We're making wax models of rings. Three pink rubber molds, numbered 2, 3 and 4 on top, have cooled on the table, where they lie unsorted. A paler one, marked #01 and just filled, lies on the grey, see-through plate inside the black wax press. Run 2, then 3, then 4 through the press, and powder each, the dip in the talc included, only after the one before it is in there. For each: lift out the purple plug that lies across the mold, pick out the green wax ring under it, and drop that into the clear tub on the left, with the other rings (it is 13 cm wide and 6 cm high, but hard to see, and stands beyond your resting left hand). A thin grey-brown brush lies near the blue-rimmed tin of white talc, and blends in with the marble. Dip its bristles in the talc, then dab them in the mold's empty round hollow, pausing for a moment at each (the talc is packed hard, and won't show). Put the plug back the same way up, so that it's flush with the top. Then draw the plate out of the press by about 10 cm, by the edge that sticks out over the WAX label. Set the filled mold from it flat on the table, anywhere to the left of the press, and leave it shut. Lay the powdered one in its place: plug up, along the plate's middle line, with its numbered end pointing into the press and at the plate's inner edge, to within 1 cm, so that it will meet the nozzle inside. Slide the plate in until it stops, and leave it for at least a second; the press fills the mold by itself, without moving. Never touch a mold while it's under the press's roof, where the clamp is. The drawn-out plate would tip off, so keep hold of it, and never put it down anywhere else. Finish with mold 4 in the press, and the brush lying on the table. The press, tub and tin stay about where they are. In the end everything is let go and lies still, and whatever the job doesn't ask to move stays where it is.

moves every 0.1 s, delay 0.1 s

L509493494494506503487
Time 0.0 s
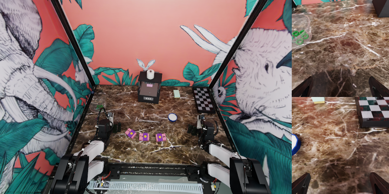C551 R594706351505560580600500493096 L443704355501555583600505495096

L518485489489512506487
L536483482481523512493
L549489475474532517500
L556505464467538521500
L554514456465540524500
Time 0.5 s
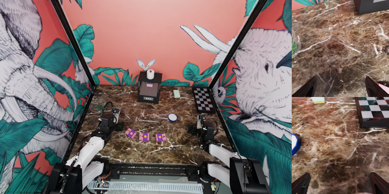C551 R594706351505560580600500493096 L455696353513566574595513471084

L550515453465542526500
L548511454467543526500
L545506456469544526500
L543504456470545526500
L541501456471545525500
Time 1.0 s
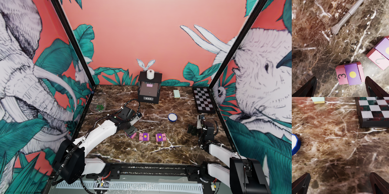C551 R594706351505560580600500493096 L480697341518592534558517421084

L540499457472545525500
L534504461475540522500
L528509465477535520500
L510520472483523515500
L499526478488514511500
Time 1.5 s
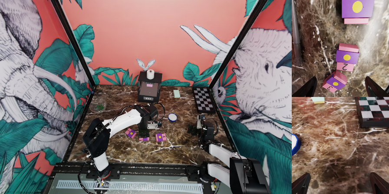C551 R594706351505560580600500493096 L501700331501600501505501400084

L491518483492507507500
L491510488494504504500
L496502497497502501500
L500497503500501499500
L500497502
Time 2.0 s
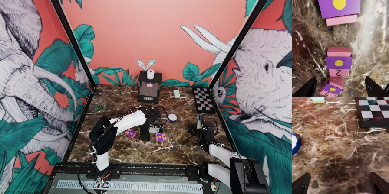C551 R594706351505560580600500493096 L500703329497600499500499400084

L499497501
L498497500
L497497499
L497497499
L497497499
L497497499
L497497499
L497497499
L497497499
L497497499
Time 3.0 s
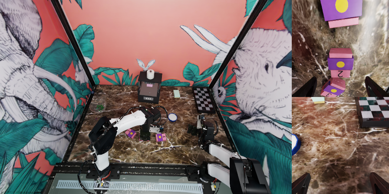C551 R594706351505560580600500493096 L501703329498600499499499400084

L498497498
L498499497
L498500497
L499500497
L499500498
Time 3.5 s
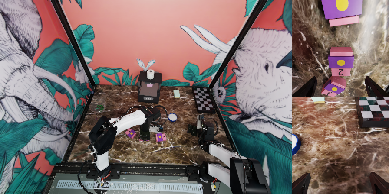C551 R594706351505560580600500493096 L500702330498600499499499400084

L499500498
L499500498
L500500498
L500500498
L500500498
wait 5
L502512499
L504524498
L505530498
L504534498500500501500
L504530499
L503526499
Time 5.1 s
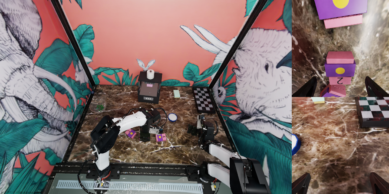C551 R594706351505560580600500493096 L500709329497600498499498400084

L502523499
L501522498
L501518498
L500513498
L501505500
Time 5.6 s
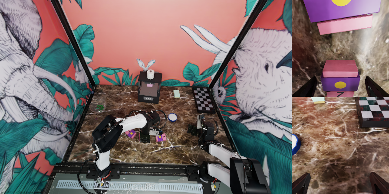C551 R594706351505560580600500493096 L501714329498600499499499400084

L501499501501500500500
hold
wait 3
L500500500500500500460
L500500500500500500460
L499500500500500500460
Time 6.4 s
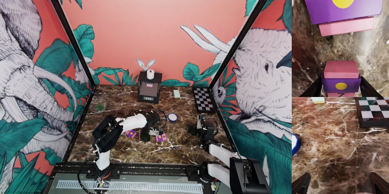C551 R594706351505560580600500493096 L501714330499600499499499400060

L500500500500500500460
L501500498501513500460
L502501497502525500460
L501501496502540500490
L500501495502551500490
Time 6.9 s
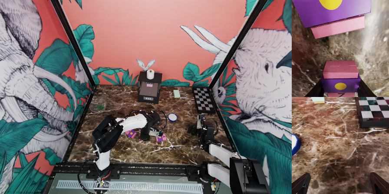C551 R594706351505560580600500493096 L502714329499600499482499402054

L498501495502558500490
L496501495502561500490
L496501495501557500490
L496501496501552500490
L497496497501532500490
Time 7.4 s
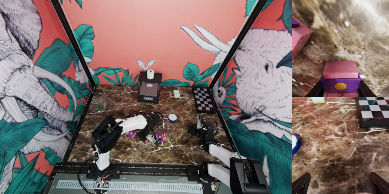C551 R594706351505560580600500493096 L501714328499600500430499429054

L498492498501515500490
L497480497500505500490
L496467496500502501490
L495454500500500500490
L492449502501499500490
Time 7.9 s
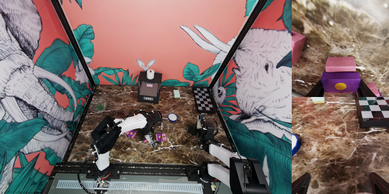C551 R594706351505560580600500493096 L502708329499600500419499442054

L478463513500489500490
L463478524499480501490
L447500541498469502490
L443512552498462502490
L443516556499459501490
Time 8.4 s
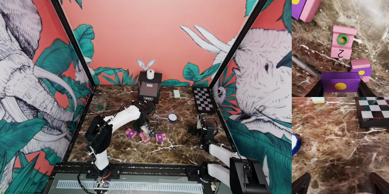C551 R594706351505560580600500493096 L488699342499600501438500422054

L444519558499459500490
L453523550500465500490
L462526542501470499490
L478532522500481500490
L490537508499489500490
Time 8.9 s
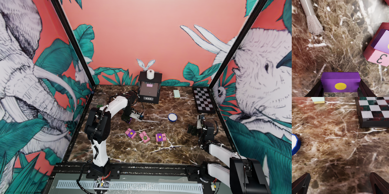C551 R594706351505560580600500493096 L469706360498600499476499403054

L497535500499495500490
L498533496498497501490
L500524497
L500516498
L500507499500499500490
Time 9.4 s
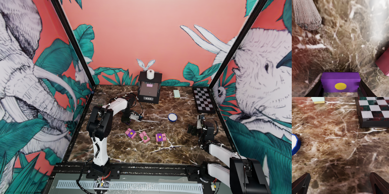C551 R594706351505560580600500493096 L468715361498600498481498402054

L502502500500500499490
L502502501
L502502501
L502503501
L502503501
L502503501
L502503501
L502503501
L502502501
L501503501
L501502501
L501502501
L502502501
L502503501
L501501500500500500514
L500500500500500500514
L500479499500501500513
L499458497
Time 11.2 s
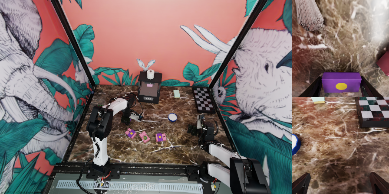C551 R594706351505560580600500493096 L468714361498600499481499402067

L512447486500509500500
L524445472500518500500
L540460446498531500500
L549476431495539501500
L551486426495542501500
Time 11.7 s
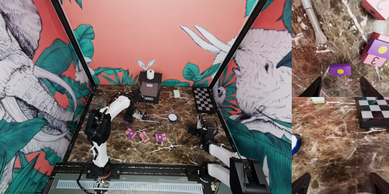C551 R594706351505560580600500493096 L478699355500600502462502407067

L550490427495543502500
L545499440497538501500
L540506451498533501500
L522516468498521501500
L509522484499512500500
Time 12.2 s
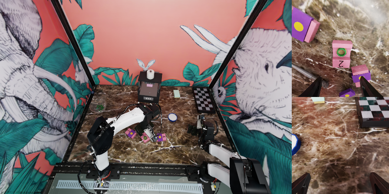C551 R594706351505560580600500493096 L501698330499600499421499439067

L499520494499505501500
L497513497499503501500
L498503500500501501500
L495500501501500501500
L494500500
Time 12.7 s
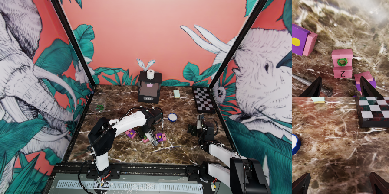C551 R594706351505560580600500493096 L502702328500600500417500444067

L494500500
L494500500
L494500499
L494500499
L494500499
L494500499
L494500499
L495499500
L497498500
L497498500
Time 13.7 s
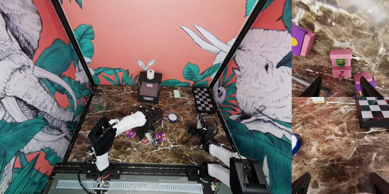C551 R594706351505560580600500493096 L501702328499600500417499444067

L498498500
L498498500
L499497500
L499497500
L499497500
L499497500
L499497500
L499497500
L499497499
L499498499
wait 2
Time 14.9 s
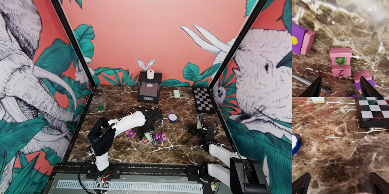C551 R594706351505560580600500493096 L501702328499600500417500444067

hold
L500512499499497501468
L500523499499495501468
L501529499499495501483
L504532500499495500500
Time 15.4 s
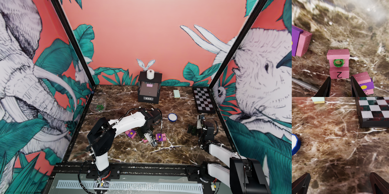C551 R594706351505560580600500493096 L500704327498600499418498443036

L506530502499496499500
L506530502499496500500
L505528502499497500500
L505525501499497500500
L504520500
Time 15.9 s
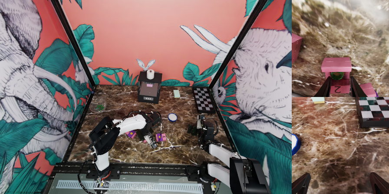C551 R594706351505560580600500493096 L500712327498600499419498442035

L503515500
L503511501
L503506502500499500500
L503506502
L503506502
L503506502
L503506502
L503506502
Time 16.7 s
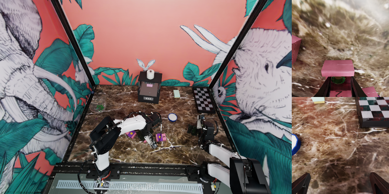C551 R594706351505560580600500493096 L500713328499600500419500442035

L502506501
L502504501
L502503501
L502503501
L502503501
L502503501
L502503501
L501503501
L501503500
